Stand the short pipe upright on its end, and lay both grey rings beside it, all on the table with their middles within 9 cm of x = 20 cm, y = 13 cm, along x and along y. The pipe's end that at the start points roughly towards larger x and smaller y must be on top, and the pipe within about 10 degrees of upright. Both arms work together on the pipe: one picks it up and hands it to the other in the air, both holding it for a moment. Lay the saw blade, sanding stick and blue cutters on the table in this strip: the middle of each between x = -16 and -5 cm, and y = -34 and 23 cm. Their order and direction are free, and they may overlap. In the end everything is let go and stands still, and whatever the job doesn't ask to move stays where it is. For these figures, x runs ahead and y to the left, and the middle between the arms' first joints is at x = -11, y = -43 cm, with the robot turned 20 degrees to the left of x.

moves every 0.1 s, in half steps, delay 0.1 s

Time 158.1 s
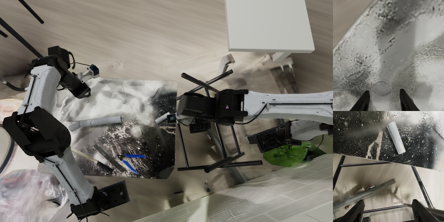C576 R518663282475597506483490598070 L402685316500600499571499430045

R424538505499462492489
R428540507497462490493
R458532505497472490500
R466530504497474488493
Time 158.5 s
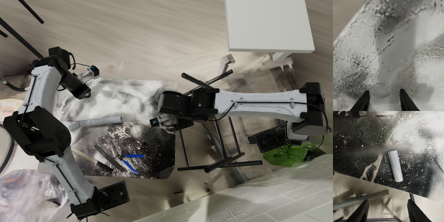C576 R503668283475597502467489594058 L402686316500600498571499429045

R474528501497476488493
R464528502497476490500
R482528500497484488500
R492528501496486486495
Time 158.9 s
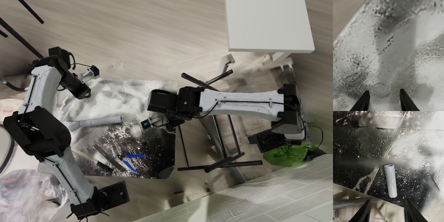C576 R496670284476597500457489590051 L402686316500600498571499429045

R494524501497486488495
R492522501497486490500
R494526501497488488500
R498526500497490488500
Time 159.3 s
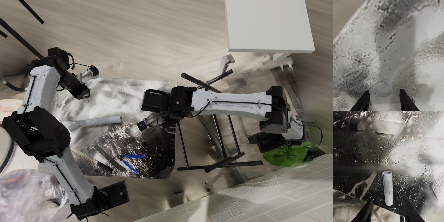C576 R492672284478597499452490587047 L401686316500600499571499430045

R502524500497492488500 L506498501
R504524500497492488500 L506498501
R502522500497492490500 L506498501
R500522500495492491500
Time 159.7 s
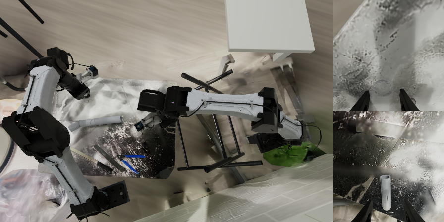C576 R489673284479598498448490585047 L401686316500600498572499430045

R506522499495494491500
R510522499495496491500
R514520498497498490500
R514518500497498492500
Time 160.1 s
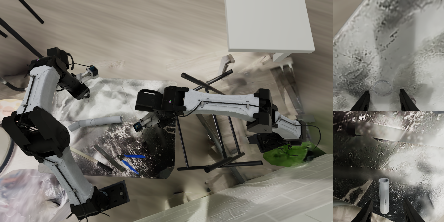C576 R489673284480598498447491584047 L401686316500600498572499430045

R512518501497498492500
R510518501497498492500
R510518499497498492500
R508512499
